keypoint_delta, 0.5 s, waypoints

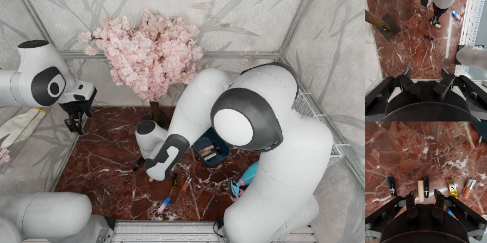R -132 813 384, 0 100 0, 93 0 -35, 52. L -389 544 449, -2 100 1, 2 1 -100, 85. Camera 872, -1 76 65, 100 1 0

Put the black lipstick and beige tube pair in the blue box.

R492505496500500502500500502
